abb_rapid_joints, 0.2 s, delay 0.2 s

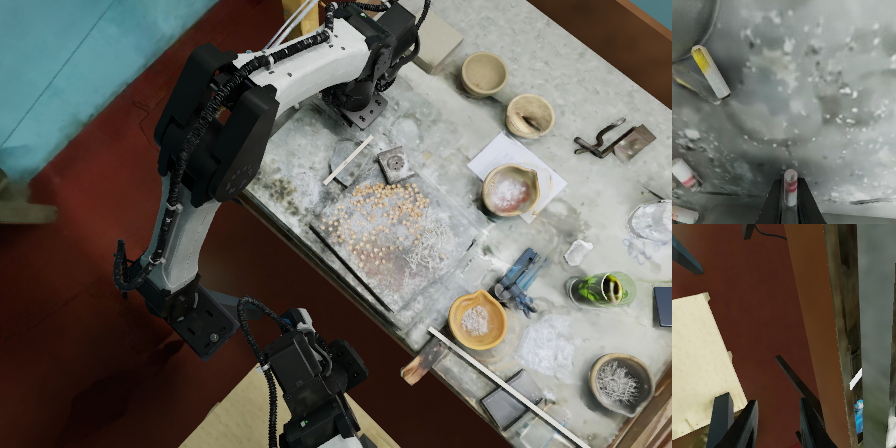R joints 72 82 30 -25 18 -9, 121 -23 -7, 37 11 -92, 92 -19 34, 30. L joints 1 129 100 -59 -5 1, 439 251 14, 4 9 -100, 1 -100 -9, 11. Camera 145 21 740, 17 14 -97, 69 -72 2
T_ROB_R: MoveAbsJ [72.4,82.1,30.2,-25.4,18.4,-9.3], vmax, fine, tool0;
T_ROB_R: g_MoveTo 30.5;
T_ROB_L: MoveAbsJ [0.7,128.7,100.4,-59.4,-4.9,0.6], vmax, fine, tool0;
T_ROB_L: g_MoveTo 11.1;

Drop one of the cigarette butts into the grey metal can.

T_ROB_R: g_MoveTo 31.0;
T_ROB_L: g_MoveTo 0.0;
